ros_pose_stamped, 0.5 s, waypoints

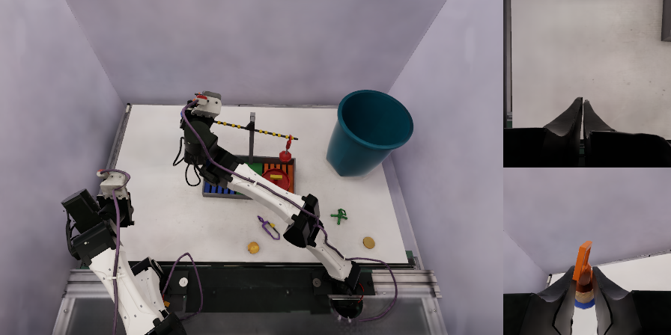R 426 166 397, 99 5 11, 9 -92 -37, 15. L 185 366 202, 76 0 -65, 0 -100 0, 0. Camera -116 20 987, 49 -2 -87, 0 -100 2
right_pose: {position: {x: 0.4255, y: 0.1661, z: 0.3969}, orientation: {x: -0.658, y: 0.112, z: -0.727, w: 0.161}}
right_gripper: {position: 0.0151}
left_pose: {position: {x: 0.1855, y: 0.3655, z: 0.2022}, orientation: {x: 0.908, y: 0.000, z: 0.420, w: 0.001}}
left_gripper: {position: 0.0000}

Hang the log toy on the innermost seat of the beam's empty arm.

right_pose: {position: {x: 0.4272, y: 0.1871, z: 0.3139}, orientation: {x: -0.705, y: 0.026, z: -0.698, w: 0.121}}
right_gripper: {position: 0.0000}
left_pose: {position: {x: 0.1856, y: 0.3655, z: 0.2023}, orientation: {x: 0.908, y: -0.001, z: 0.420, w: 0.000}}
